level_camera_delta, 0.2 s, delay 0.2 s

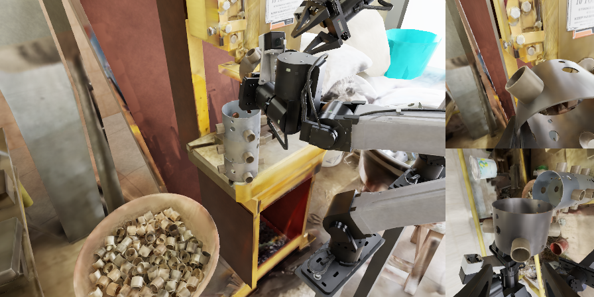R 166 184 632, -80 56 -21, 53 82 21, 55. L 47 240 584, -32 -2 95, 93 15 32, 5. Camera 568, -3 59 80, 100 5 0

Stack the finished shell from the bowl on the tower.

R480517498497505498501 L500500500500500500495
